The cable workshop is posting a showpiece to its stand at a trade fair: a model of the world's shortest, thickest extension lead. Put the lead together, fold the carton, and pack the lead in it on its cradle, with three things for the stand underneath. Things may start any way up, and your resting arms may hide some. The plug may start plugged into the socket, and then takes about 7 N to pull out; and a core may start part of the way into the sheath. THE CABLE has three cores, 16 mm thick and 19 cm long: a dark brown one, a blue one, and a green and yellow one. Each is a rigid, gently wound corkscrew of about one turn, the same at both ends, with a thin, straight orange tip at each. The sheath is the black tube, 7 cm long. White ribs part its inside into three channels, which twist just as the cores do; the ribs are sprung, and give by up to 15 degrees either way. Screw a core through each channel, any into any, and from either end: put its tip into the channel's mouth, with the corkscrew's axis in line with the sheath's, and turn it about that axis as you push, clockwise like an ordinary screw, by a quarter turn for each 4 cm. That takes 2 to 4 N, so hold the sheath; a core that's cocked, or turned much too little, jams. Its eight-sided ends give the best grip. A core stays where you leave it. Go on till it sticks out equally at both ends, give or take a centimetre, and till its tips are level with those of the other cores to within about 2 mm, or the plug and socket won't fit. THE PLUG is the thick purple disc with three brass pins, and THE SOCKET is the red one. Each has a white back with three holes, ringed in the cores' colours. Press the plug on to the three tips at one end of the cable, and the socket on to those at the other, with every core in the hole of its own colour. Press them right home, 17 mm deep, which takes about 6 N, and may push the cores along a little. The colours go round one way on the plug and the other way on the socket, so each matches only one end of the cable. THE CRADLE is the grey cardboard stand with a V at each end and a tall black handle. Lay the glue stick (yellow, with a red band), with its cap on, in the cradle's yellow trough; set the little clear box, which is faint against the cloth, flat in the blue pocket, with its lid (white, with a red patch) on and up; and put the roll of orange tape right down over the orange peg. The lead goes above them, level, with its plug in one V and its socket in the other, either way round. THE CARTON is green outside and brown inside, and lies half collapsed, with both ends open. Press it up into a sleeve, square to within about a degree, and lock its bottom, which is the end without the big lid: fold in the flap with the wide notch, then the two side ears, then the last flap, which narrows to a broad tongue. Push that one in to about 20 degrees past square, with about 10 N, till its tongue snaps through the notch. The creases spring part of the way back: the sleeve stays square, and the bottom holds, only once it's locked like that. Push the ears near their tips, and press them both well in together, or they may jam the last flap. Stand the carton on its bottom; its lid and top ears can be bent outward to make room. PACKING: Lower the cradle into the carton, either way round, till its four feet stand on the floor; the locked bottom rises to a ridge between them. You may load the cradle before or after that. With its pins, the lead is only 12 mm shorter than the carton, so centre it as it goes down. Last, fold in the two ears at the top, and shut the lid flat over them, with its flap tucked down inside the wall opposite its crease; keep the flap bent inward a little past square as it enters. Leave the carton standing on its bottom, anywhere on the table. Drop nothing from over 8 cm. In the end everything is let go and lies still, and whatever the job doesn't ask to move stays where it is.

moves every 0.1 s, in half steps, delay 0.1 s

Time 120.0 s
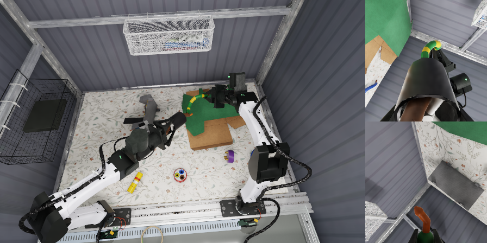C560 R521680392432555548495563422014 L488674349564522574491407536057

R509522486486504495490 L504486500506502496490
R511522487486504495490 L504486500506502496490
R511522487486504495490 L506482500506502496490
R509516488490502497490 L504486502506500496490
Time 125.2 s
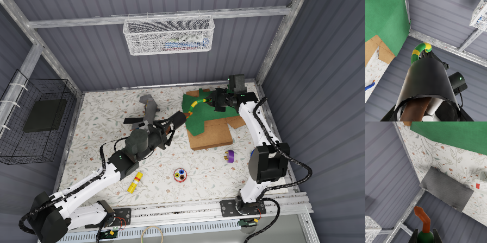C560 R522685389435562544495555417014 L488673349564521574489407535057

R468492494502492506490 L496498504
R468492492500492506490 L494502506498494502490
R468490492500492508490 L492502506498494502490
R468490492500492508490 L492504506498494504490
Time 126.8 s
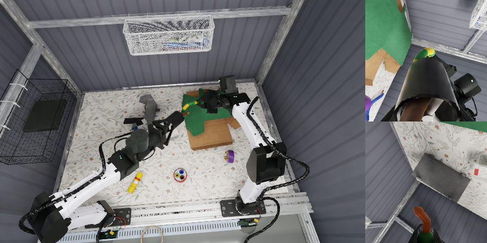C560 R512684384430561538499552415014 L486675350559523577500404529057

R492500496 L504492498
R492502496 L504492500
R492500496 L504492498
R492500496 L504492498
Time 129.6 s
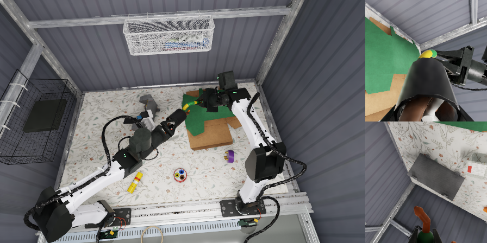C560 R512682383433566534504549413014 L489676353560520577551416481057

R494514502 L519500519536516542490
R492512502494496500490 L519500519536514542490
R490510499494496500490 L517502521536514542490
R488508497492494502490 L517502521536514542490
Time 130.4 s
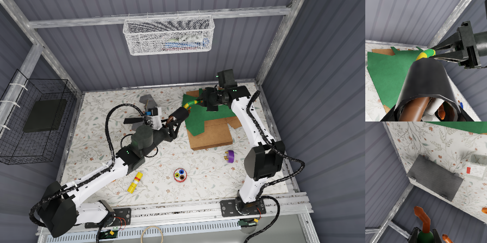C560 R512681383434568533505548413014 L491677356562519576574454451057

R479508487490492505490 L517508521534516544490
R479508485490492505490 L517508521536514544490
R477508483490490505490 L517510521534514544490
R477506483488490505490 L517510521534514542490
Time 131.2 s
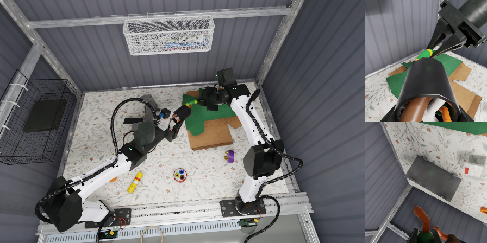C560 R512681383435569532506546412014 L492678360564519574575506434057

R475508481490490505490 L517516519532514544490
R475508481488490505490 L517516519530516546490
R473508479488488505490 L517518521530516546490
R475508481488490503490 L517522521530516546490
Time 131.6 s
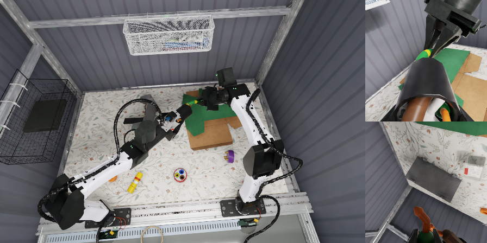C560 R512681383436570532506546412014 L493678361565519574567532433057

R475512479488490503490 L515526519528516548490
R475512479488490503490 L515528517528516548490
R475512479488490503490 L515528517526516547490
R475512481488490503490 L515528517526516547490
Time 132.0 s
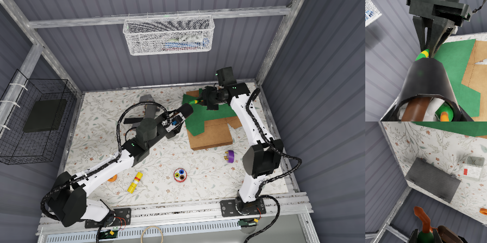C560 R512681383437571531507545411014 L494678363565520573553556437057

R475512481490490501490 L515528519526516547490
R477510483490490501490 L515528519526516545490
R477512483490490501490 L515526519526516545490
R477512483490490501490 L515526517526516545490
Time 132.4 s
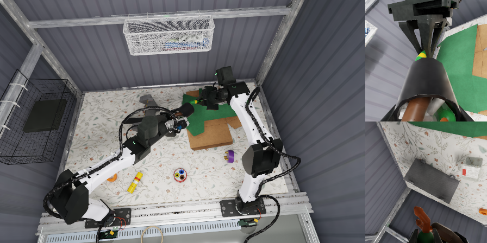C560 R512681383438572530507544411014 L495678365565521573536576445057

R477512481490488503490 L515528517526516545490
R477512481490488503490 L515528517526516545490
R477512483490490501490 L513528519526514545490
R477512483490488501490 L515528519526514547490
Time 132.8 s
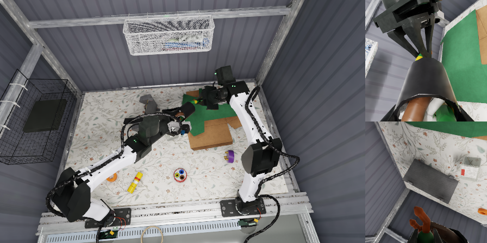C560 R512681383438573529508543410014 L496678366566522572516589458057

R477512481490488501490 L515528519526514547490
R477512481490488501490 L515530519526514547490
R477512483490488501490 L513530519526514545490
R477512483492490502490 L513530519526512545490
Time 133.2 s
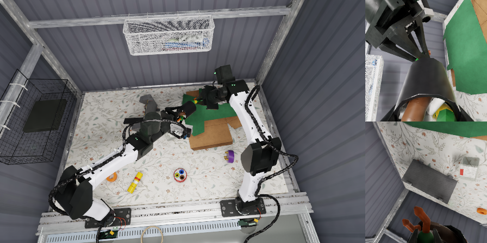C560 R512681383439574528509542409014 L497678368565523572494596474057

R477512483492490502490 L513530521526512547490
R477514481492490502490 L513530521526510547490
R477512481492488502490 L511530521526510547490
R477512481490488501490 L509530520524508543490
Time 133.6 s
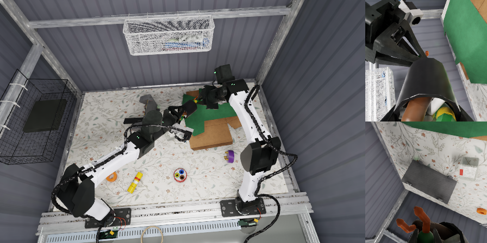C560 R512681383439574528509541409014 L498678369565524572473596492057

R479512483490488501490 L509530520520506541490
R479514481490488501490 L509532518514504535490
R479514481492490502490 L507534516509502528490
R479514479492490502490 L505532514501500520490
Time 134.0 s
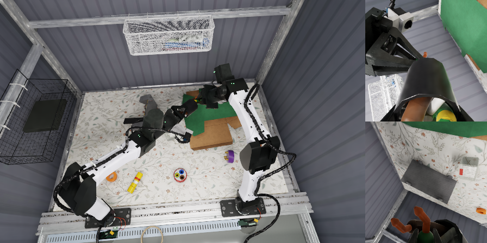C560 R512681383439575527509541409014 L499678370565525572459591506057

R481514481492490502490 L503532514495498514490
R488514493496494500490 L503526512494498508490
R494514504500496498490 L503520510494496506490
R496514508 L503518510494496504490
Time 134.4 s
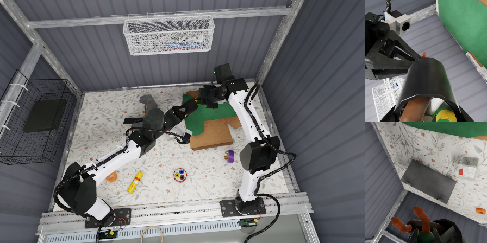C560 R512681383439575527510541409014 L499678370564525572456589508057

R501516514502498496490 L502514508494496502490
R505518518502500494490 L500510508494496502490
R509520520504502494490 L500508508494496502490
R511520523504502492490 L500506506494496500490
R511520523504502494490 L500506506494498500490
R511520523504502494490 L500506506494498500490
R509522518502502494490 L502512504492498502490
R507522512500502494490 L504518502492498502490
R506522506498500496490 L504524502490498501490
R508524506 L502522502490498501490
R508524508 L502522504490498501490
R508522508 L502522504490498501490
R508524508 L502524504490498501490
R508522508 L502522504490498501490
R508522506 L502522504490498501490
R508522508 L502522504490498501490
R508522506 L502522502490498501490
R508522508 L502522504490498501490
R508524508 L502522504490498501490
R508522508 L502522504492498502490
R508522508 L502522502490498501490
R508522508 L502522502490498501490
R508522506 L502522504492498502490
R502506502500500498490 L502514502496496500537
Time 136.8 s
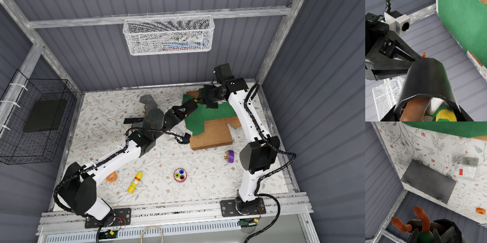C560 R512681384439575527510541409014 L499678370564525572455589509057

R498488496502500502490 L502504498502496498537
R496484496 L502500498504496498531
R494478494502500504490 L502500496
R494478494 L498510496
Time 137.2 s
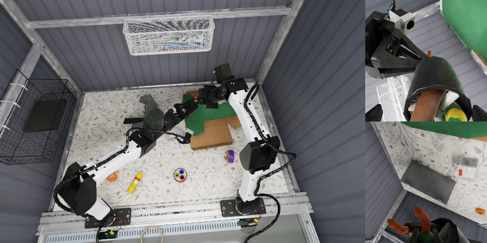C560 R512681383440575527510541409014 L500676370564522573457590511092

R494478496 L498512496
R494478494 L496514494
R494478494 L494514492
R496486496 L494518492
R496492498 L494520492
R498496500500500502490 L494522492494500504500
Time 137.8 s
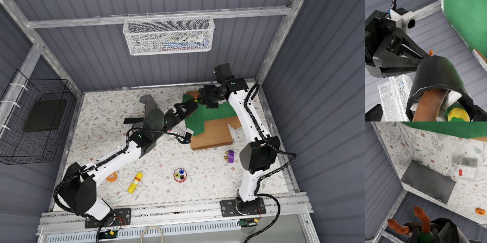C560 R512681383440575527510541409014 L500675370564521574457590512092

R498502502 L496524494492500504500
L496522494492500504500
L494522494492500504500
L494522494492500504500
L494522494492500504500
L496522492492500504500
L496522492492500504500
L496522494492500504500
L494522494492500504500
L494522494492498504500
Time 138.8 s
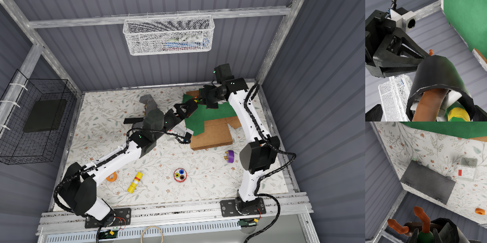C560 R512681383440575527510541409014 L500675370564521574457589512093

L496522494492500504500
L494522494492500504500
L494522494492498504500
L496522494492500504500
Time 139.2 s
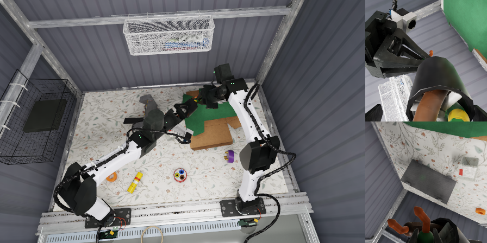C560 R512681384439574527510541409014 L500675370564521574457589512093

L496522494492500504500
L496526496492498504500
L500530496494498502500
L500532496492498504500
L502536498492498504500
L502536496492498504500
L502536498492498504500
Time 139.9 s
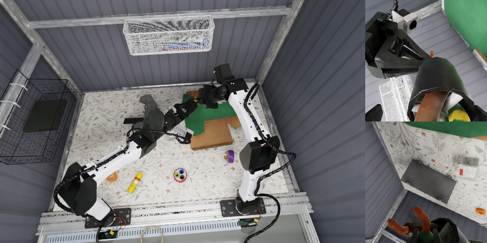C560 R512681384439574527510541409014 L500675370564520574457590512093

L500534496492500504500
L496530494490500503500
L496532496490500503500
L496532496490500503500
L496532496490500503500
L498532494490500505500
L498532494490500503500
L498532496490500503500
L496532496490498503500
L496532496490498503500
L496532496490500503500
L496532496490500503500
L496532496490498503500
L498532494490500503500
L496532496490500503500
L494538494490498503500
L494544492490500503500
L494544492490500503500
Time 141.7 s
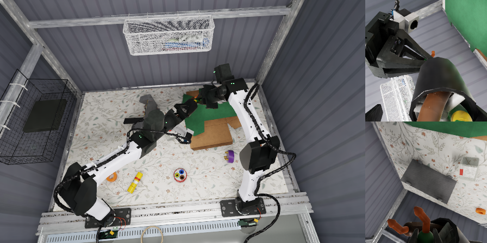C560 R512681384439574527510541409014 L500676370564520574457590513093

L494536494492498504500
L496524494492500502500
L496522496475494483500
L496524496458488462500
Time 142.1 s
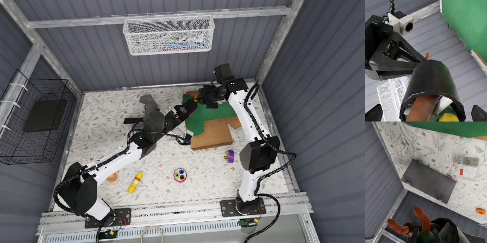C560 R512681384439574527510541409014 L500677370564521574458590511093

L496524494433480434500
L496524496414476413500
L496524496403472401500
L496524496397470392500
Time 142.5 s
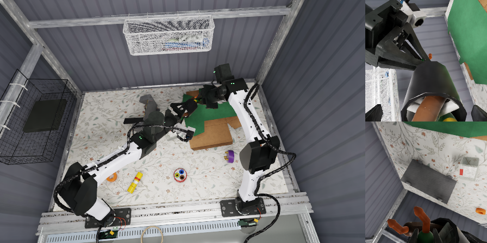C560 R512681384439574527510541409014 L500678370564521574492598479093

L496524494396468390500
L496524494394468388500
L496524496392468388500
L496524496392468386500
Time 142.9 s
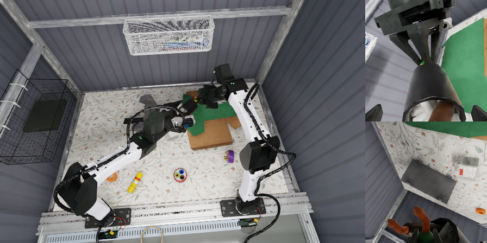C560 R512681384439574527510541409014 L500678370565521574544569442093

L496524496392468386500
L496524496392468388500
L496524496394468388500
L496524496394468388500
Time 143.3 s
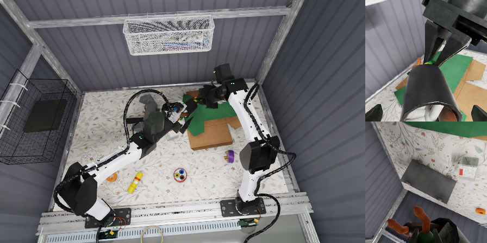C560 R512681384439574527510541409014 L500678369564520574575503434093

L496524496394468388500
L496524496394468388500
L496524496394468388500
L496524494394470388500
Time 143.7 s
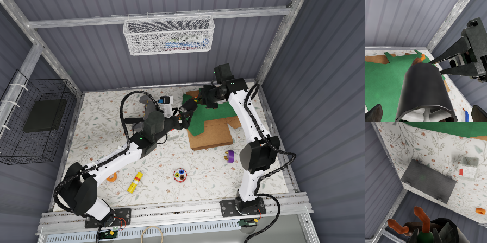C560 R512681384439574527510541409014 L500678369564520574566436460093

L496524494401472397500
L496524494409474405500
L496524496426478426500
L496524496441484443500
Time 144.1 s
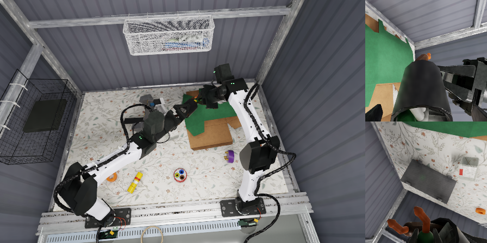C560 R512681384439574527510541409014 L500678369564520574529404501093

L496524496460490466500
L496524494473494481500
L496524494482496493500
L496524494488498497500
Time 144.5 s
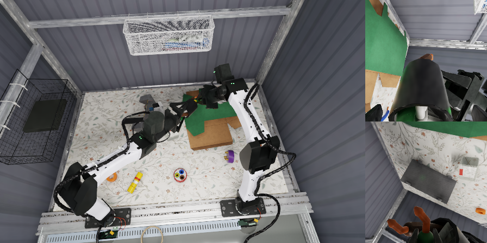C560 R512681384439574527510541409014 L500678369564520574514402515093

L496524496490498501500
L496524494492500502500
L496524494492500504500
L496524494492500504500
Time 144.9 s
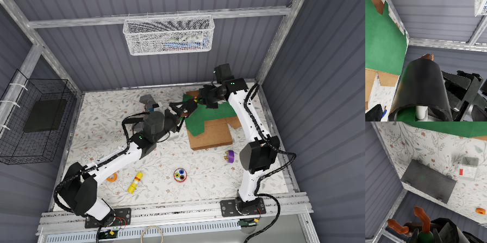C560 R512681384439574527510541409014 L500678369564520574512402516093

L496524496494500504500
L496524496494500504500
L496524496494500504500
L496524494494500504500
L496524494494500504500
L496522496494500504500
L496520496494500504500
L498518496494500504500
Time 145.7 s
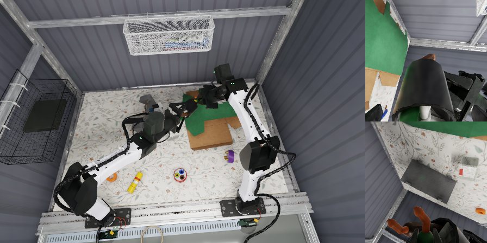C560 R512681384439574527510541409014 L500678369564521574513402517093

L498518496494500504500
L498518496494500504500
L496518496494500504500
L496518496494500504500
L496518496494500504500
L498518496494500504500
L498518496494500504500
L498518496
L496516496
L498516496
L498516496
L496516496
L496516498
L498516496
L498516496
L498516496
L498516498
L500514500502500508500
L504510502505502512500
L506508504509502515500
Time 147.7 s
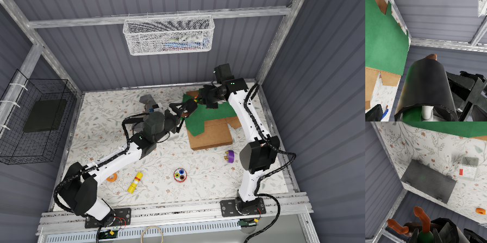C560 R512681384439574527510541409014 L500679369564522574514402517093

L508506504511504517500
L508506504509504513500
L508506504505502510500
L504510502502502506500
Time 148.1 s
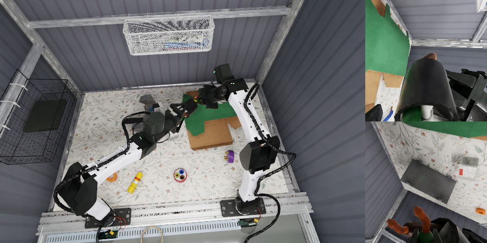C560 R512681384439574527510541409014 L500679369564522574518403513093

L502514500
L502514500
L502514500
L502514500
L502514500
L502512500
L502508500
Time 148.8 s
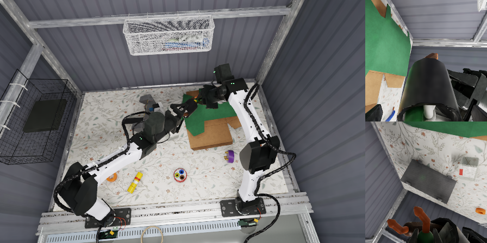C560 R512681384439574527510541409014 L500680369564522574520403512093

L502506500
L502506502
L502506502
L502506502
L502506502
L502506502
L502506502
L502506502
L502506502
L502504502
L502504502
L502504500
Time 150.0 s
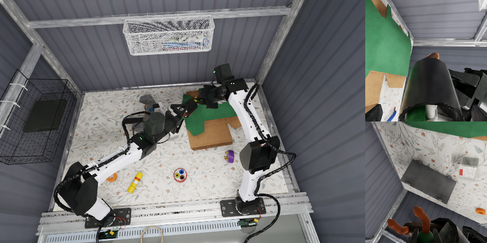C560 R512681384439575527510541409014 L500680369564522574520403512093

hold
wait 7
L500502500498500502460
L500502500498500502460
L498500500500500500460
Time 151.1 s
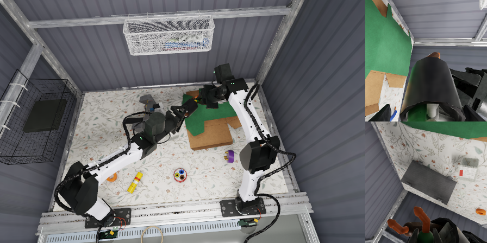C560 R512681384440575527510541409014 L501680369564521574520403511057

L496506500498498502460
L496506502496498502460
R498496500 L496506500498500502460
R498496500 L496506500
